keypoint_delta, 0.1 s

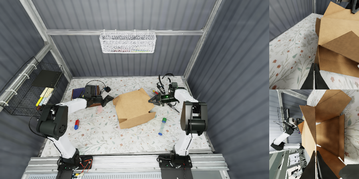R 112 720 482, -91 40 9, 41 90 14, 3. L -167 762 537, 77 51 39, 46 -1 -89, 0. Camera 877, 0 77 64, 100 0 0

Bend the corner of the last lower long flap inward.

R500502499504510504501501502 L511495479499498507498497507
